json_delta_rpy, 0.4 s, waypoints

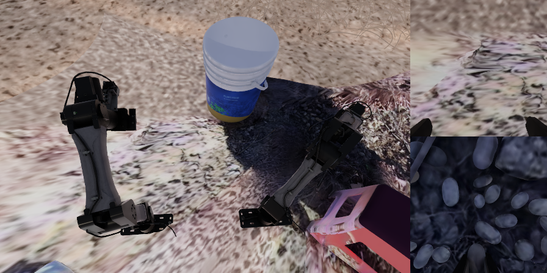R 340 -582 -20, 24 -15 -96, -58 -81 -2, 15. L 280 267 290, 50 -2 -87, -2 -100 1, 92. Camera -155 1 931, 49 -2 -87, -6 -100 -1

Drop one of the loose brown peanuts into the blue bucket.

{"right": {"position": {"x": 16.2, "y": 41.1, "z": 173.9}, "rotation": {"roll": -3.0, "pitch": -8.6, "yaw": 5.7}, "grip": 0.11}, "left": {"position": {"x": 0.0, "y": 0.0, "z": 0.1}}}
